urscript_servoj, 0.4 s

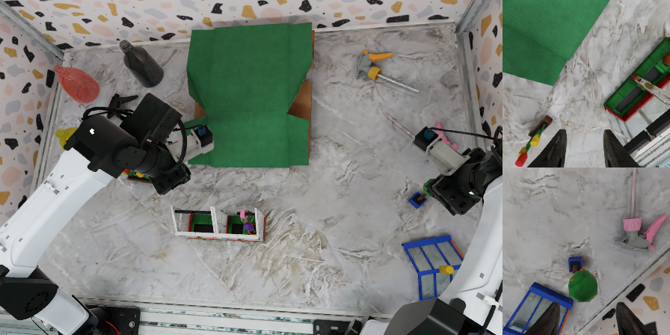R joints -32 101 88 -72 -12 -74, 310 -453 139, 19 13 -97, 68 -74 3, 55. L joints -34 115 110 -80 2 20, 329 71 158, 7 -9 -99, -82 -57 0, 34. Camera 146 -210 844, 27 18 -95, 4 -98 -17
servoj([-0.5520, 1.7552, 1.5404, -1.2634, -0.2114, -1.2886]) # right
rq_move(103) # right
servoj([-0.5929, 2.0077, 1.9220, -1.3893, 0.0370, 0.3569]) # left
rq_move(160) # left

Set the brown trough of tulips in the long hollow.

servoj([-0.5544, 1.7774, 1.5597, -1.3030, -0.2094, -1.3300]) # right
rq_move(101) # right
servoj([-0.4665, 1.8746, 1.7354, -1.2482, 0.0205, 0.2323]) # left
rq_move(158) # left
